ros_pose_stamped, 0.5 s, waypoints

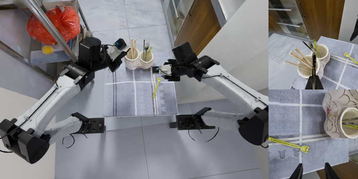R 251 -125 143, 29 39 -88, 95 -2 30, 36. L 299 73 253, 55 -70 -46, -83 -50 -22, 5. Camera -43 43 804, 30 -2 -96, -4 -100 1
right_pose: {position: {x: 0.2507, y: -0.1246, z: 0.1427}, orientation: {x: -0.671, y: -0.698, z: -0.247, w: 0.033}}
right_gripper: {position: 0.0359}
left_pose: {position: {x: 0.2987, y: 0.0732, z: 0.2530}, orientation: {x: 0.715, y: -0.469, z: 0.491, w: 0.167}}
left_gripper: {position: 0.0050}

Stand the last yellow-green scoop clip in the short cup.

right_pose: {position: {x: 0.1895, y: -0.1015, z: 0.1123}, orientation: {x: -0.422, y: -0.900, z: -0.107, w: 0.018}}
right_gripper: {position: 0.0361}
left_pose: {position: {x: 0.3105, y: 0.0732, z: 0.2894}, orientation: {x: 0.700, y: -0.436, z: 0.542, w: 0.163}}
left_gripper: {position: 0.0000}
